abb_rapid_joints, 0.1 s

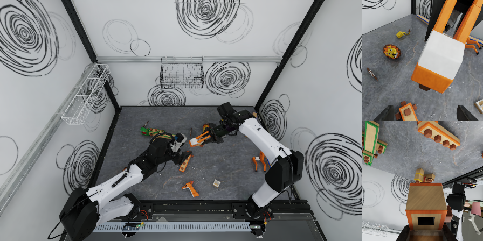R joints 23 96 92 -67 -45 97, 283 -53 232, -8 73 -68, -92 -31 -23, 31. L joints -40 63 37 4 16 1, 247 34 206, 50 -78 -37, -82 -56 8, 64. Camera -126 65 886, 64 -1 -77, 0 -100 1
T_ROB_R: MoveAbsJ [22.7,96.5,91.7,-67.1,-44.7,96.9], vmax, fine, tool0;
T_ROB_R: g_MoveTo 30.8;
T_ROB_L: MoveAbsJ [-39.9,63.3,36.8,3.7,16.1,1.4], vmax, fine, tool0;
T_ROB_L: g_MoveTo 63.8;

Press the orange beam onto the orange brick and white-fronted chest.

T_ROB_R: MoveAbsJ [22.0,97.2,90.6,-66.1,-42.4,97.1], vmax, fine, tool0;
T_ROB_R: g_MoveTo 18.6;
T_ROB_L: MoveAbsJ [-53.0,65.0,27.1,10.2,-12.7,-14.0], vmax, fine, tool0;
T_ROB_L: g_MoveTo 64.4;
